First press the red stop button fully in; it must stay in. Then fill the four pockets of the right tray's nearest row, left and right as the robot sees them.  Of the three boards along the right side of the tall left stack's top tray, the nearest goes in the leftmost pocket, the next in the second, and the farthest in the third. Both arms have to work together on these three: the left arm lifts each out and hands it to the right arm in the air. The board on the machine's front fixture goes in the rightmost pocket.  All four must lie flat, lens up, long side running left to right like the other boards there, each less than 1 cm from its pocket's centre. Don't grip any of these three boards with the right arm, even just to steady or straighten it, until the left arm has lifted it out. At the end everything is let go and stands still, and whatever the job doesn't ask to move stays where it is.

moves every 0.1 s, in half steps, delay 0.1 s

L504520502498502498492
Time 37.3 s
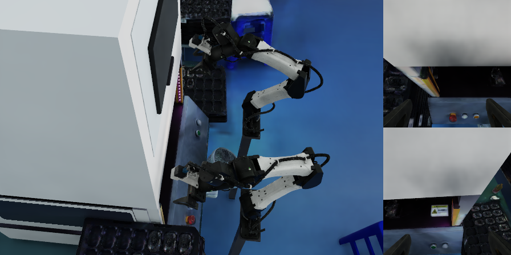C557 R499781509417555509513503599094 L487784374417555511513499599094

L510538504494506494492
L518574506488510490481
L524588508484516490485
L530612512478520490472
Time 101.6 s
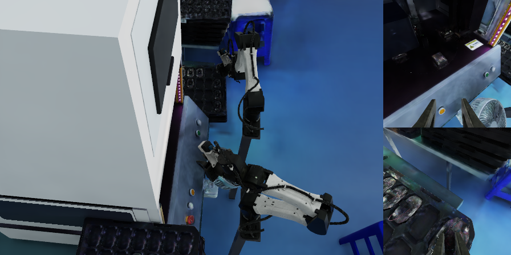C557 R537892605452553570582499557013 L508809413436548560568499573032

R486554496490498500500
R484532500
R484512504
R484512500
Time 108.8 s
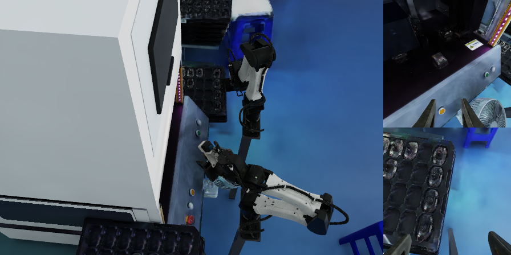C557 R549872554491581558599500516094 L508809413436548560568499573032

hold
hold
hold
hold
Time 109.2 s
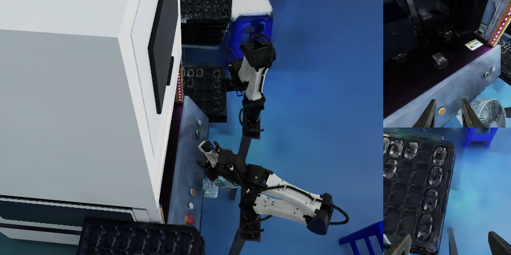C557 R549872554491581558599500516094 L508809413436548560568499573032

hold
hold
hold
hold
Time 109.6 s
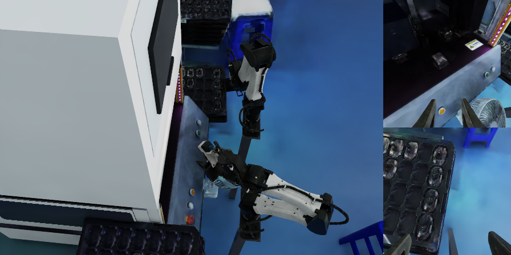C557 R549872554491581558599500516094 L508809413436548560568499573032

done
